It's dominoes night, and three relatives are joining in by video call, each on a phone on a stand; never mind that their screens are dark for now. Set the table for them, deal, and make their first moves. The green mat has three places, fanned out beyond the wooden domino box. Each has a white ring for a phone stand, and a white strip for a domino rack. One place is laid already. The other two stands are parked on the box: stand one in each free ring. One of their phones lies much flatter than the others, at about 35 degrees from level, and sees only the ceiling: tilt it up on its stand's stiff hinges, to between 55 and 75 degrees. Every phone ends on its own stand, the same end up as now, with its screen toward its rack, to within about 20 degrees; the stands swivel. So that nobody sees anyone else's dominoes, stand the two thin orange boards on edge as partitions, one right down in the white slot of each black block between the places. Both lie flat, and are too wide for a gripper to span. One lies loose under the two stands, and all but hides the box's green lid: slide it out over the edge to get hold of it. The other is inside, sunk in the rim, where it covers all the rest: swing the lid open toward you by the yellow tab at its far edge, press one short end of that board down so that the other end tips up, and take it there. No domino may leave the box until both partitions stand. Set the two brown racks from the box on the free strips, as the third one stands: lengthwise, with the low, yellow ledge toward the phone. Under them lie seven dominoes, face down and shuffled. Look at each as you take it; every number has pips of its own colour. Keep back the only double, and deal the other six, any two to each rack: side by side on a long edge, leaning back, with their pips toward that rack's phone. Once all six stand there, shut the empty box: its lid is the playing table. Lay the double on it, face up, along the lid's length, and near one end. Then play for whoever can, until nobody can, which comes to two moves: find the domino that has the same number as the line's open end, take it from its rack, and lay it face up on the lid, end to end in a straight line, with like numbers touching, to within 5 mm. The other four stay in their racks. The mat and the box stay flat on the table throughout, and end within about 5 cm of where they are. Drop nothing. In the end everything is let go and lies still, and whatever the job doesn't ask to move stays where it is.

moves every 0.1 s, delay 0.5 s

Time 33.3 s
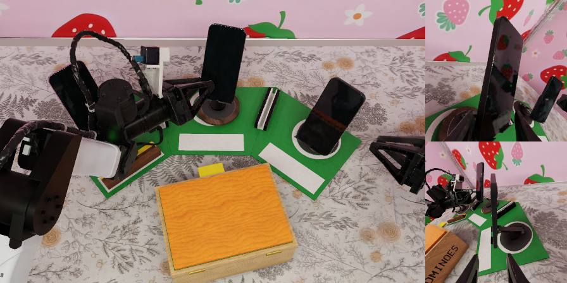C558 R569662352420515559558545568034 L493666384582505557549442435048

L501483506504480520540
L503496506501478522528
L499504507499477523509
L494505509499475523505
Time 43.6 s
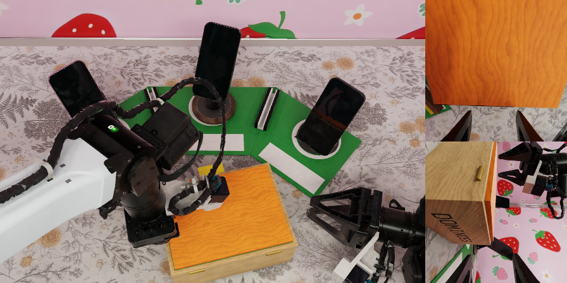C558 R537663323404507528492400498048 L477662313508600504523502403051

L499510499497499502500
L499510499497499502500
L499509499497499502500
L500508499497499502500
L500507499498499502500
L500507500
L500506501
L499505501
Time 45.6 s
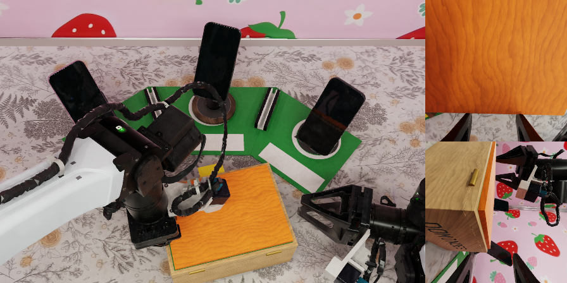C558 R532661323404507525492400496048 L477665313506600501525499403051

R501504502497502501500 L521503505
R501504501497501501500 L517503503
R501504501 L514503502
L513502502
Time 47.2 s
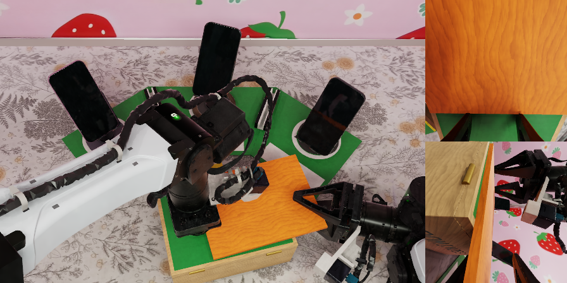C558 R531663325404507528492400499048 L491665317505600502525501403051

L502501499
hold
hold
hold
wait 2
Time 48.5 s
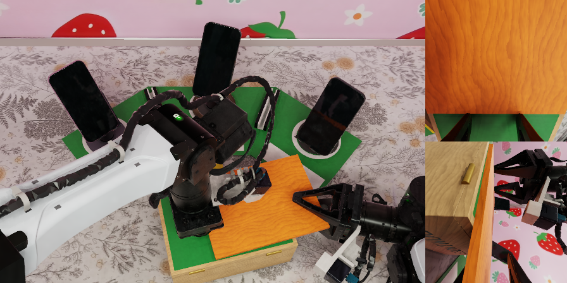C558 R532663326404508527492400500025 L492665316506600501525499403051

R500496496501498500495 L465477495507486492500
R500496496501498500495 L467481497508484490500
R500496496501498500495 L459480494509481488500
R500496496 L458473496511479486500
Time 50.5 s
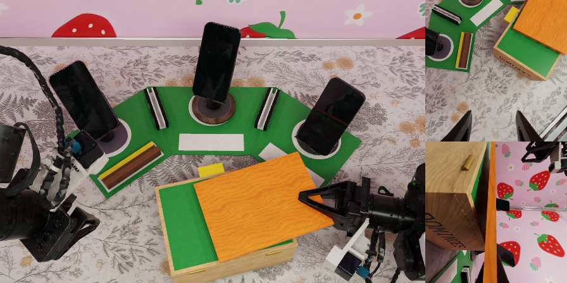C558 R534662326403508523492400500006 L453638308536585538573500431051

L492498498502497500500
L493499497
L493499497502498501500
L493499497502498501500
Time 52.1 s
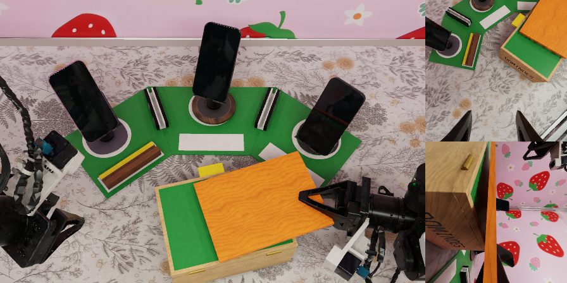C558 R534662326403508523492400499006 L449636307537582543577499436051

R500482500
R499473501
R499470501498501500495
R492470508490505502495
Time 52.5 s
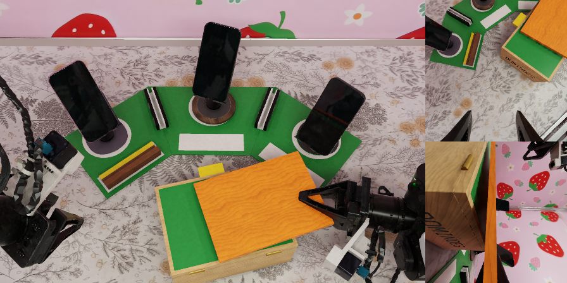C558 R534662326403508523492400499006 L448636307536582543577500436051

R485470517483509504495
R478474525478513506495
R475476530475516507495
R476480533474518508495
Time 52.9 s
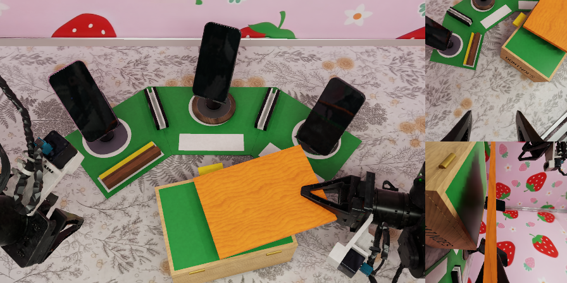C558 R534653326403507524492400496006 L448636307536582543577500436051

R477481535475520508495
R478483535476521509495
R479484535477522509495
R480485534478522509495
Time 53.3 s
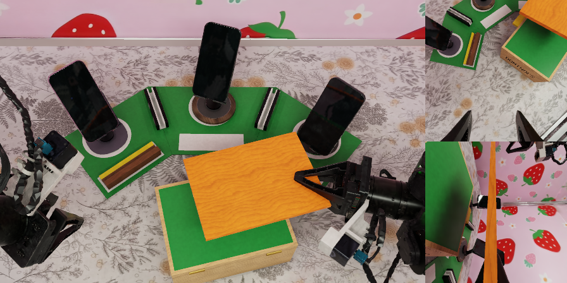C558 R526646330405508531497401514006 L448636307536582543577500436051

R481485534479522509495
R481485533480523510495
R481487532481523511495
R481490532481523511495
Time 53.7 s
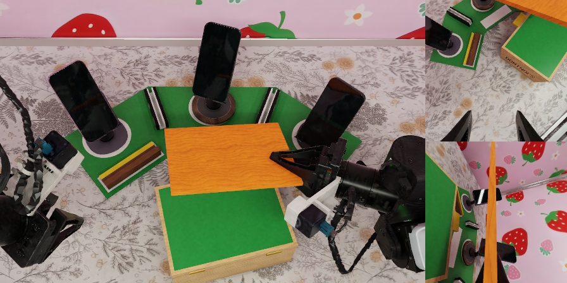C558 R518643336409510541505406535006 L448636307536582543577500436051

R481493532481523511495
R481497533481523512495
R481500532481523512495
R481501531481523513495
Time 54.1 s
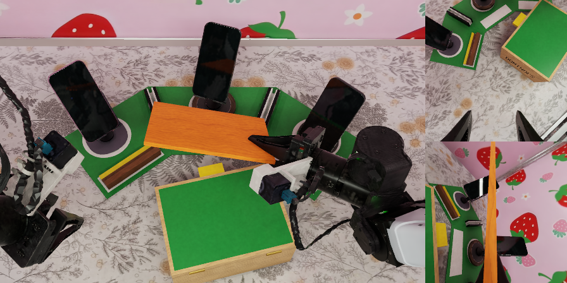C558 R511641343417514554519417552006 L448636307536582543577500436051

R480499530482523513495
R480499530483523514495
R479499530484523514495
R479501530484523514495
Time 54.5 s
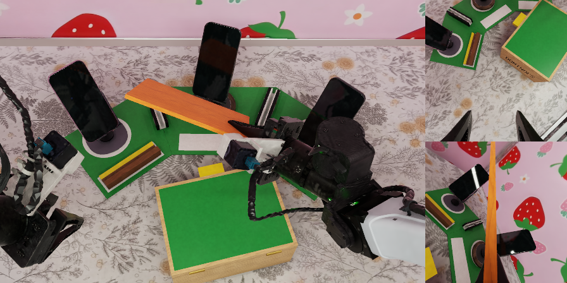C558 R503642349426519565536430562006 L448636307536582543577500436051

R478502529484523514495
R478503528484522515495
R477505528484522515495
R476507528484522516495
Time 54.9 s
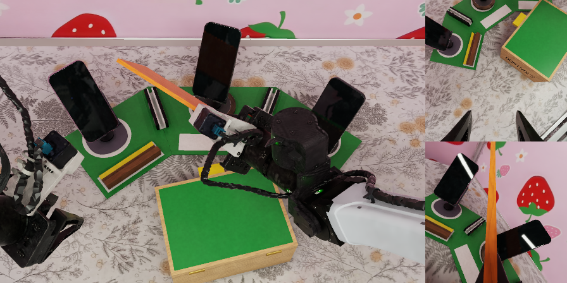C558 R494644357439527574557449565006 L448636307536582543577500436051

R476509528484522516495
R475511528484522516495
R476512526485521515495
R484508519489516511495
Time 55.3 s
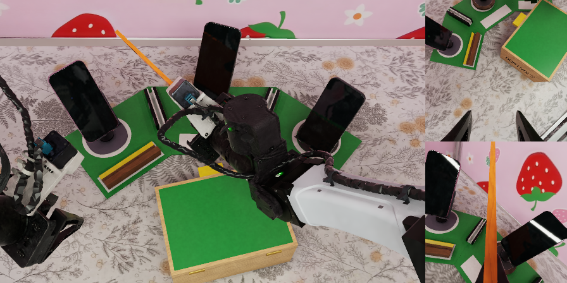C558 R487647363448533579571465561006 L448636307536582543577500436051

R488510515490514509495
R490510514492512508495
R487509515494512508495
R488508512495510507495
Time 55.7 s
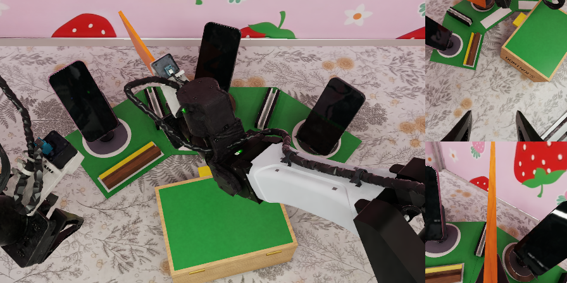C558 R477651372459541581586488550006 L448636307536582543577500436051

R491504508497508505495
R494503506499506503495
R496501506501505502495
R495502506502504502495
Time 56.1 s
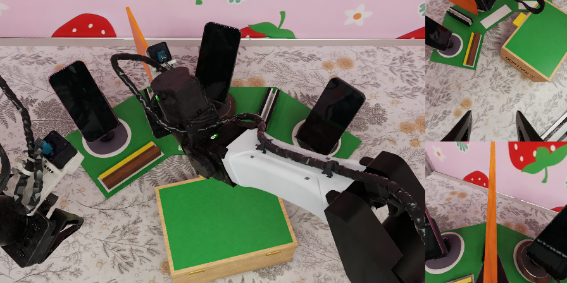C558 R474655375464546581591498542006 L448636307536582543577500436051

R495503506502503501495
R494502506502503501495
R494500506502503501495
R494496507503503502495
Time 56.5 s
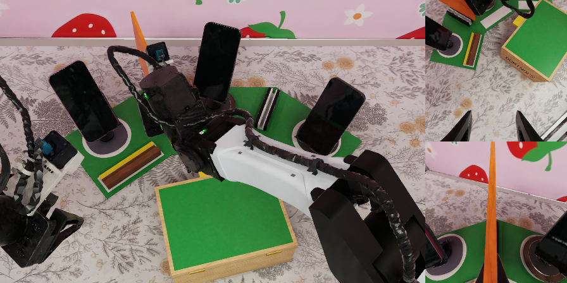C558 R473659376466550580592502538006 L448636307536582543577500436051

R494494506504503502495
R494493506504503502495
R494492506504502502495
R494493506504502501495
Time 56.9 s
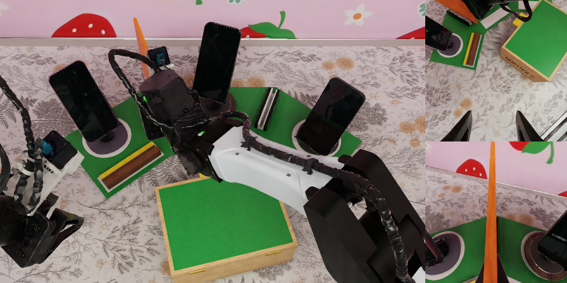C558 R473662376467552579593503537006 L448636307536582543577500436051

R494493506504502501495
R495493505504502501495
R497495503503501501495
R499496502
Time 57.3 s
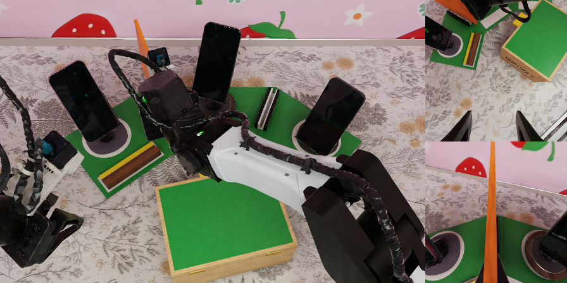C558 R473663376467553579593503537006 L448636307536582543577500436051

R500496503
R500497502
R500498502
hold
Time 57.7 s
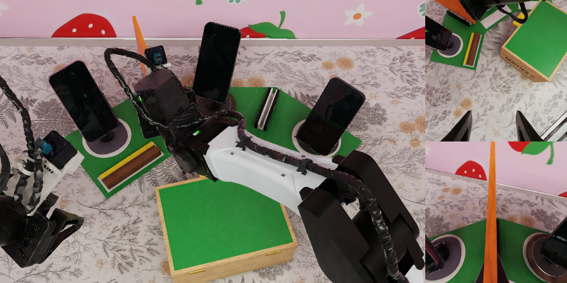C558 R472662377468551580593502535006 L448636307536582543577500436051

hold
hold
hold
R501505500
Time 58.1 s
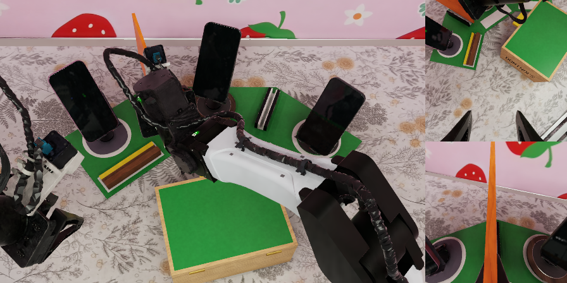C558 R471661377468549581594503535006 L448636307536582543577500436051

R500508500499500499495
R500512499498500498495
R501516499497500497495
R502515499498500498495
R502512499498500498495
R501513498497500498495
R501514498497500498495
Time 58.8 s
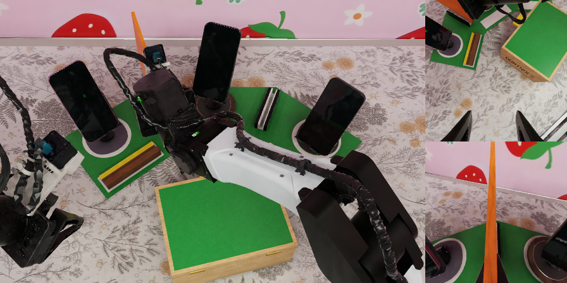C558 R471663378468550581594503535006 L448636307536582543577500436051

R502514498497500498495
R502512498497500498495
R502509499
R502507498
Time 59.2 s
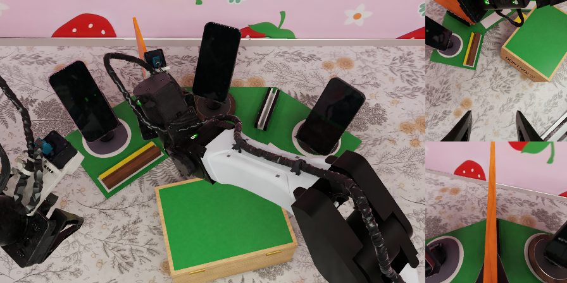C558 R471665378469550581594502535006 L448636307536582543577500436051

R502506498
R502506498
R502506498
R502506498
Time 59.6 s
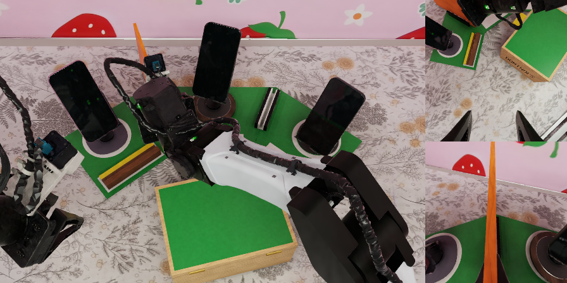C558 R471667378469552580594501535006 L448636307536582543577500436051

R502506498
R502506498
R502506498
R501506498
R501506498
R501506498
R502506498
R502505498
R501505498
R501505498
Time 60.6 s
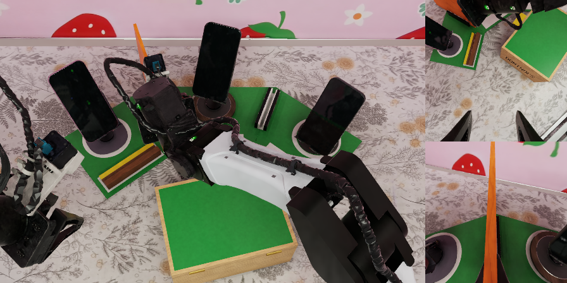C558 R471667378469552580594501535006 L448636307536582543577500436051

R501505498
R502505498
R502505498
R501505498
R501505498
R501505498
R502505499
R502505499
R501505498
R501505498499500499539
R501504498499500499539
R501502500500500499525
R498493503503499502500
R496487504504499503500
R495486504505499503500
R498478495504499503500
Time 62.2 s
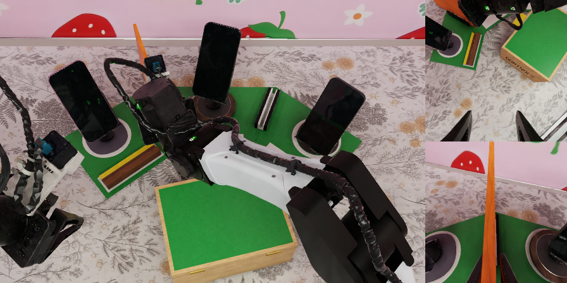C558 R472670376471555578594500534043 L448636307536582543577500436051

R502472485504500503500
R508464473503500502519
R508446467504500504519
R510439468499501504509
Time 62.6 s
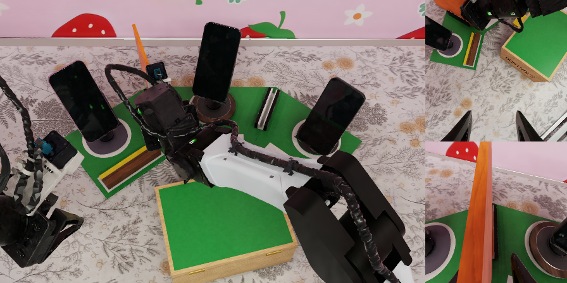C558 R473672376472556578594500534044 L448636307536582543577500436051

R515444470492503502500
R521462473484504499500
R525481472478504495500
R525489472474503494500
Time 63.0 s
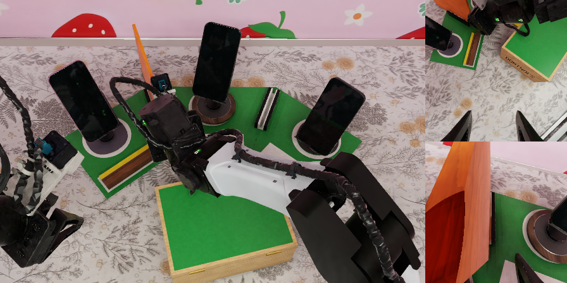C558 R476671367472560575593498536062 L448636307536582543577500436051

R526489471473503493500
R528487472472504493500
R530490470472504493500
R529498468472503493500
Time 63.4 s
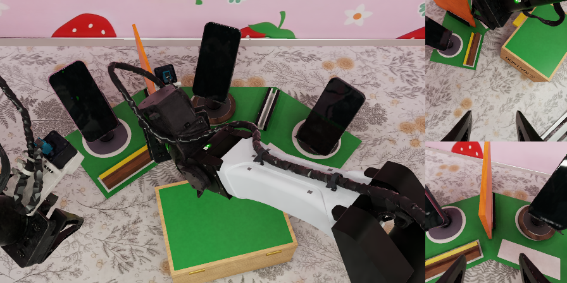C558 R480662360474567570594501534062 L448636307536582543577500436051

R528509467473503492500
R525514469475502491500
R519512475481501493500
R515509479485501494500
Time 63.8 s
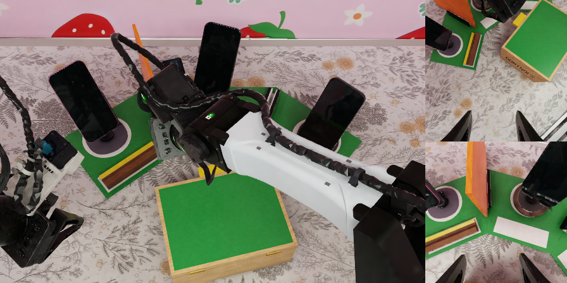C558 R486656354479583551595505530062 L448636307536582543577500436051

R513506483488501496500
R511504487489502497500
R511505489490502497500
R511505489490502497500
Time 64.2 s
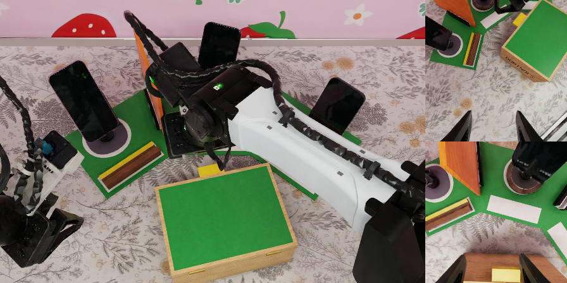C558 R491658348485593534596505528062 L448636307536582543577500436051

R511505489490501497500
R508502490492501498500
R506500493495501498500
R505499494496501499500
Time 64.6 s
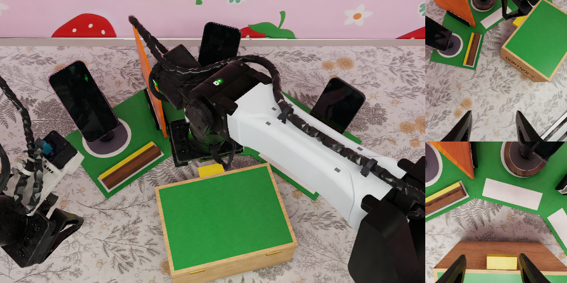C558 R493660346487595527596505526062 L448636307536582543577500436051

R504498495497500499500
R504498495497500499500
R504498496497500499500
R503498497
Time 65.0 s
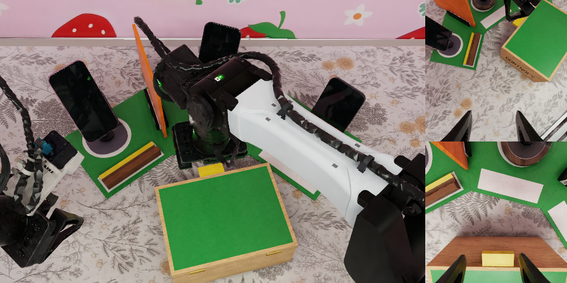C558 R495662344489597522597505525062 L448636307536582543577500436051

R502498499
R502500499
R501502499
hold
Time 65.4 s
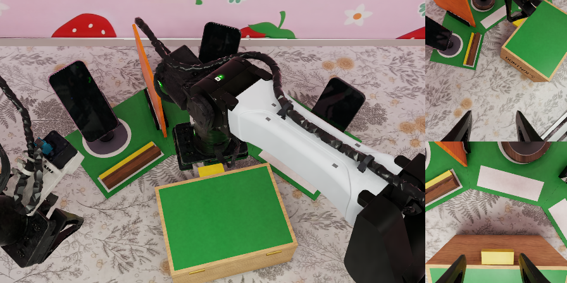C558 R495661343489597520597505525062 L448636307536582543577500436051

hold
hold
R500507501500500499500
R500513501499500498500
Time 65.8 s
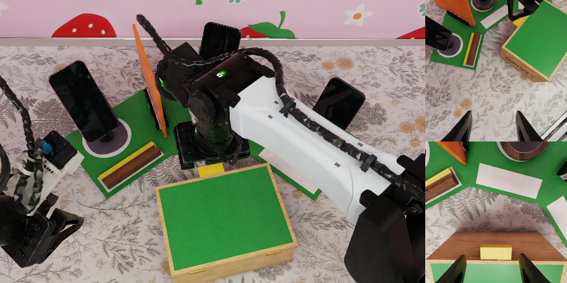C558 R496661343490598519597505525062 L448636307536582543577500436051

R501517501498501497500
R501515501498501497500
R501512500
R501508500
R501507499500501499500
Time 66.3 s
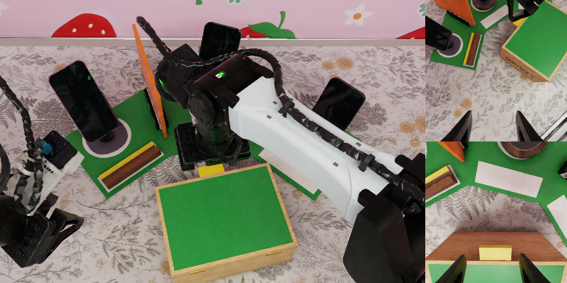C558 R496662343490598518597505525062 L448636307536582543577500436051

R502509498
R502510497499500498500
R503512497
R502510498
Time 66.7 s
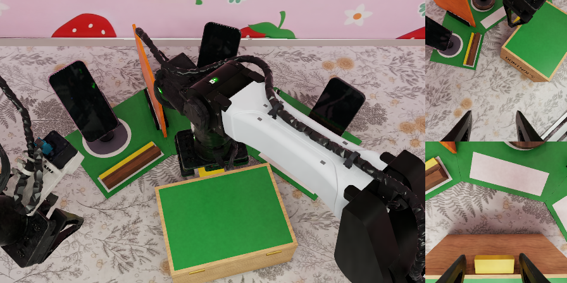C558 R496667342493598516597503525062 L448636307536582543577500436051

R502509498
R501507498
R501506498
R502507498
